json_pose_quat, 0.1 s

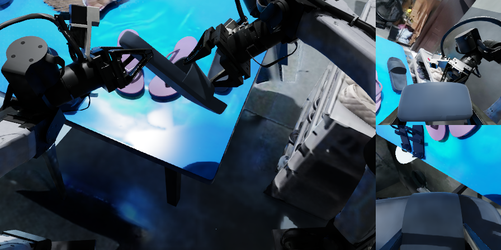R 331 -31 241, 0 72 -69, -28 -66 -69, 67. L 331 87 298, 49 -87 0, -69 -39 61, 67. Camera -76 36 729, 50 -6 -86, -6 -100 4
{"right": {"position": [0.331, -0.031, 0.241], "rotation": [0.389, -0.910, 0.129, 0.057], "gripper": 0.067}, "left": {"position": [0.331, 0.087, 0.298], "rotation": [0.533, 0.693, -0.143, 0.465], "gripper": 0.067}}

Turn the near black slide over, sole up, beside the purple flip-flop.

{"right": {"position": [0.327, -0.026, 0.220], "rotation": [0.418, -0.878, 0.178, 0.152], "gripper": 0.026}, "left": {"position": [0.344, 0.086, 0.282], "rotation": [0.534, 0.740, -0.124, 0.389], "gripper": 0.027}}
